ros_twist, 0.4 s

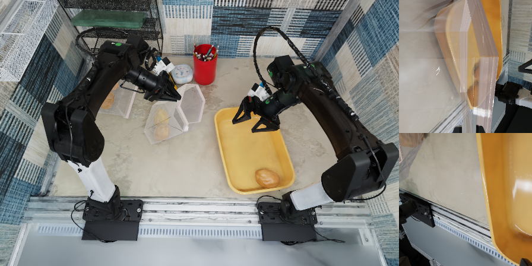R 237 -136 225, -12 56 -82, -6 -83 -56, 84. L 329 92 235, -9 -78 -62, -11 -61 78, 8. Camera -108 20 832, 46 -1 -89, 1 -100 2

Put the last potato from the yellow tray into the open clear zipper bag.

right_twist: {linear: {x: -0.083, y: -0.144, z: -0.097}, angular: {x: -0.27, y: -0.42, z: 1.02}}
right_gripper: {position: 0.084}
left_twist: {linear: {x: 0.000, y: 0.000, z: 0.000}, angular: {x: 0.00, y: 0.00, z: 0.00}}
left_gripper: {position: 0.000}
